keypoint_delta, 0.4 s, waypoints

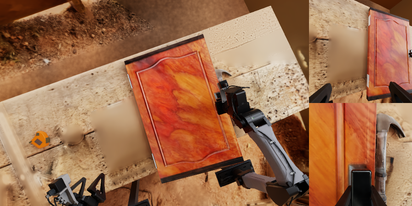R 369 804 54, 4 93 37, 94 -16 30, 27. L -185 609 -239, 20 75 62, 83 -47 31, 91. Camera 917, 6 100 4, 100 -6 0

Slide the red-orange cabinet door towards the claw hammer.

R502472501513484534463492518 L501499499502498503496503498
